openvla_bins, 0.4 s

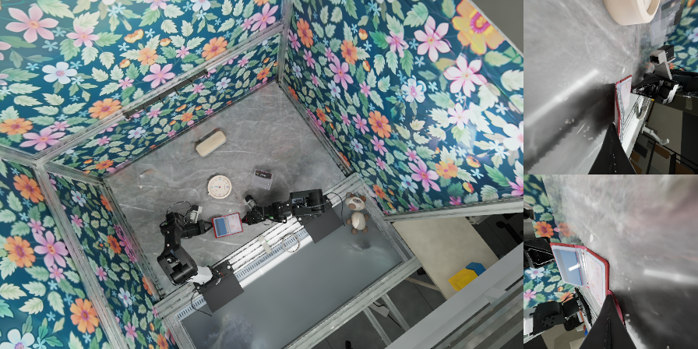R -93 242 1355, -76 34 55, 59 1 81, 0. L -256 258 1319, 77 -8 64, 60 -29 -75, 0. Camera 1388, 0 -21 -98

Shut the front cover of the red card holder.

128 128 128 128 129 128 0 166 116 117 129 128 128 0
